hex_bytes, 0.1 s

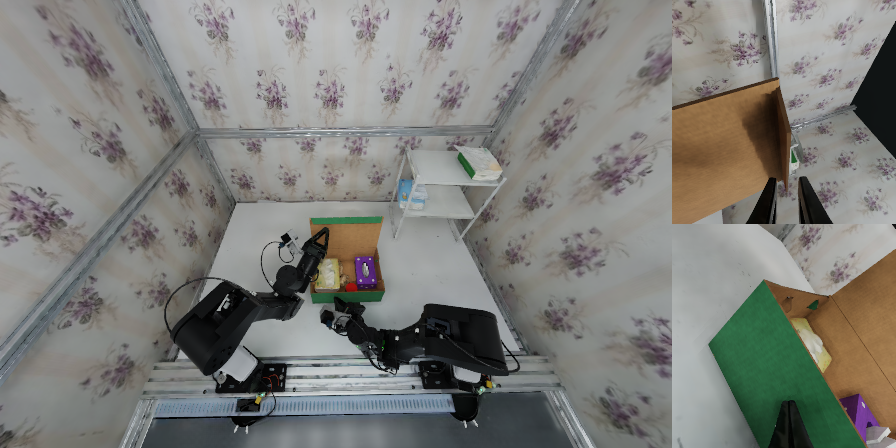R 8 723 264, -51 26 82, 50 -68 53, 0. L -31 532 411, 43 -33 84, 2 -93 -37, 16. Camera 788, 0 77 64, 100 -1 0

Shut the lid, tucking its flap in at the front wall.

800800800800800800FFF82081E7BE82477E8B2D40
